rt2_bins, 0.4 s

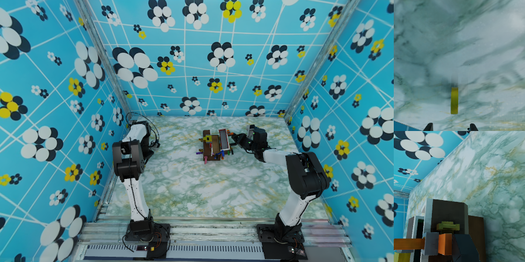R 475 -143 116, 71 58 -41, 2 -59 -81, 18. L 346 393 56, -27 21 -94, -59 -81 -1, 30. Camera -118 69 883, 64 1 -77, 1 -100 -1

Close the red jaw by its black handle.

0 128 143 142 70 127 127 207 128 128 128 128 128 128 175
